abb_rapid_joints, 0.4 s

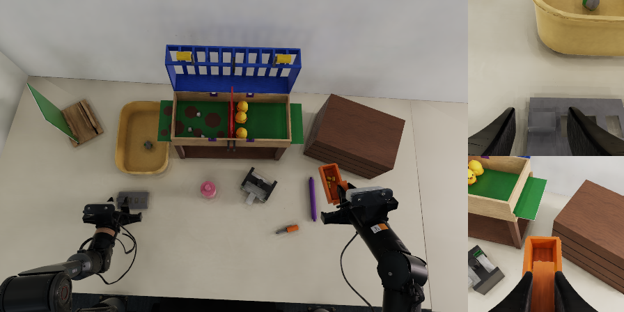R joints -10 66 -59 28 43 -37, 334 -278 297, 74 19 -64, 25 -97 0, 16. L joints 7 103 -12 3 -45 0, 308 323 35, 76 5 -65, 8 -100 1, 39. Camera 195 -3 1002, 28 -2 -96, 5 -100 3
T_ROB_R: MoveAbsJ [-10.5,65.8,-59.4,28.2,43.1,-36.8], vmax, fine, tool0;
T_ROB_R: g_MoveTo 15.8;
T_ROB_L: MoveAbsJ [6.5,102.8,-11.8,3.4,-45.2,-0.4], vmax, fine, tool0;
T_ROB_L: g_MoveTo 39.0;

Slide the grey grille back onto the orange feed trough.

T_ROB_R: g_MoveTo 0.0;
T_ROB_L: MoveAbsJ [6.0,105.4,-12.7,2.6,-47.3,0.6], vmax, fine, tool0;
T_ROB_L: g_MoveTo 40.1;
